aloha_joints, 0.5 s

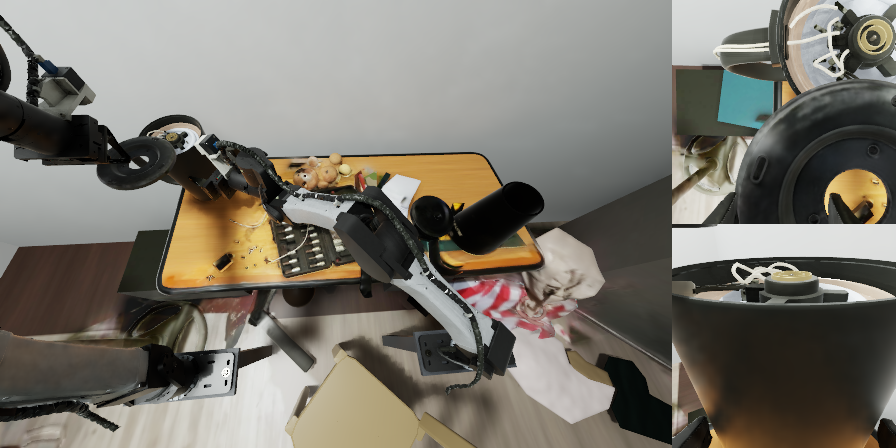R joints 49 157 120 34 -12 -1, 452 279 114, 47 88 -5, 88 -47 0, 93. L joints 15 98 102 -72 5 14, 376 388 230, 37 1 -93, 1 -100 -1, 49. Camera 55 4 562, 44 -7 -90, -8 -100 4
[0.270, 1.715, 1.777, -1.263, 0.086, 0.240, 0.53, 0.862, 2.733, 2.096, 0.586, -0.218, -0.009, 1.00]

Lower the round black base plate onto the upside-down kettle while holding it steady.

[0.288, 1.860, 1.979, -1.298, 0.156, 0.356, 0.07, 0.863, 2.733, 2.097, 0.584, -0.217, -0.009, 1.00]
